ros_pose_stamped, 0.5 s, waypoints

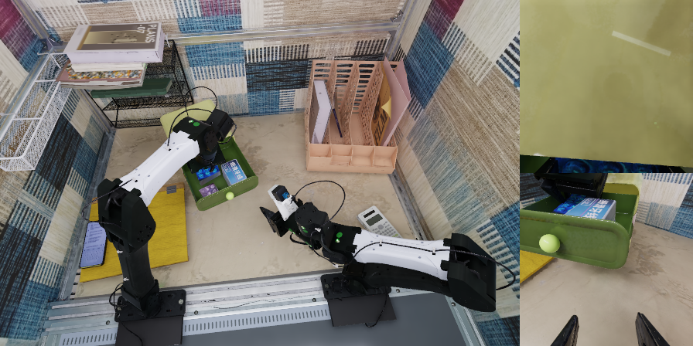R 215 -70 173, 75 58 -32, 61 -79 1, 50. L 380 126 183, 37 22 -90, 38 -92 -7, 66. Camera -150 -21 901, 55 -3 -84, -10 -100 -2
right_pose: {position: {x: 0.2149, y: -0.0702, z: 0.1734}, orientation: {x: -0.769, y: -0.265, z: -0.552, w: 0.187}}
right_gripper: {position: 0.0495}
left_pose: {position: {x: 0.3795, y: 0.1258, z: 0.1832}, orientation: {x: -0.959, y: -0.180, z: -0.206, w: 0.076}}
left_gripper: {position: 0.0657}

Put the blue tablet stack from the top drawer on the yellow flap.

right_pose: {position: {x: 0.2149, y: -0.0702, z: 0.1735}, orientation: {x: -0.769, y: -0.264, z: -0.551, w: 0.186}}
right_gripper: {position: 0.0504}
left_pose: {position: {x: 0.3602, y: 0.1208, z: 0.2348}, orientation: {x: -0.953, y: -0.188, z: -0.229, w: 0.062}}
left_gripper: {position: 0.0243}
